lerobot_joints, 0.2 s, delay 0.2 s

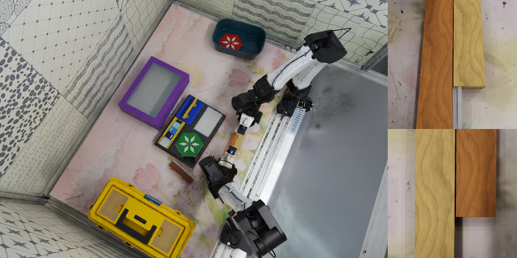R joints 48 83 32 -22 -16 -41, 138 -75 14, -3 41 -91, 100 2 -2, 20. L joints -33 74 16 -4 33 50, 139 101 17, 0 -69 -72, -100 -1 1, 15. Camera 158 376 1189, 14 -28 -95, -89 -45 0
{"right_j1.pos": 48.2, "right_j2.pos": 82.7, "right_j3.pos": 32.4, "right_j4.pos": -21.8, "right_j5.pos": -16.0, "right_j6.pos": -40.7, "right_grip.pos": 23, "left_j1.pos": -32.6, "left_j2.pos": 74.4, "left_j3.pos": 16.0, "left_j4.pos": -4.5, "left_j5.pos": 33.4, "left_j6.pos": 49.6, "left_grip.pos": 17}

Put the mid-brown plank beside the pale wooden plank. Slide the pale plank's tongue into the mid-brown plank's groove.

{"right_j1.pos": 50.4, "right_j2.pos": 85.3, "right_j3.pos": 34.7, "right_j4.pos": -19.1, "right_j5.pos": -14.4, "right_j6.pos": -37.6, "right_grip.pos": 22, "left_j1.pos": -32.6, "left_j2.pos": 74.4, "left_j3.pos": 16.0, "left_j4.pos": -4.5, "left_j5.pos": 33.4, "left_j6.pos": 49.6, "left_grip.pos": 17}
